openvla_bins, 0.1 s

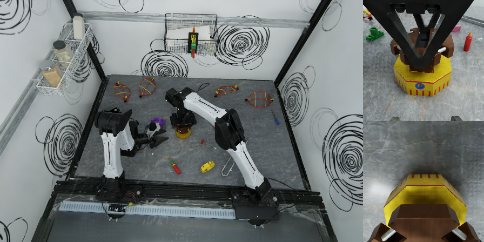R 8 29 1017, -1 55 84, 98 -17 13, 77. L -87 72 1021, 93 -16 33, 32 79 -52, 43. Camera 930, 1 -55 -84

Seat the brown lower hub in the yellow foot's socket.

128 130 131 128 129 129 102 128 128 128 128 128 128 125
